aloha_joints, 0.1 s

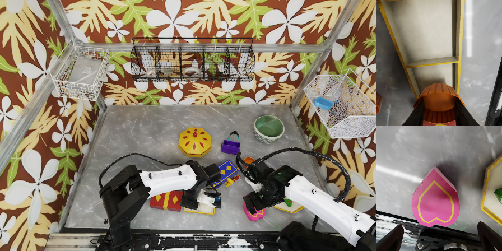R joints 31 65 42 -67 0 11, 133 -218 78, -1 0 -100, 35 -94 0, 91. L joints -59 103 68 -60 -1 43, 154 55 46, -3 9 -100, -98 21 5, 39. Camera -117 59 888, 63 0 -78, 0 -100 0
[-1.025, 1.801, 1.194, -1.048, -0.009, 0.753, 0.42, 0.542, 1.130, 0.736, -1.172, -0.001, 0.192, 0.99]

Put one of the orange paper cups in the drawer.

[-1.025, 1.736, 1.186, -1.030, -0.005, 0.773, 0.50, 0.542, 1.130, 0.736, -1.172, -0.001, 0.192, 1.00]
